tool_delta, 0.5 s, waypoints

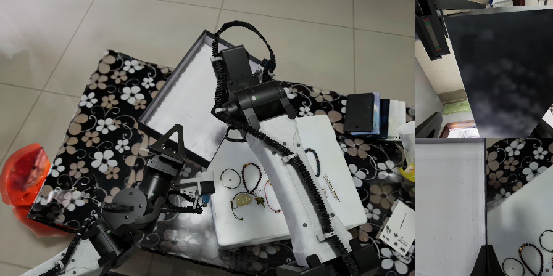R 70 565 349, 6 86 50, 86 21 -46, 2. L -69 548 275, 31 -3 95, -23 97 11, 94. Camera 812, 0 89 45, 100 0 0

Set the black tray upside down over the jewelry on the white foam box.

R501499499501501501498 L502513504500502500476
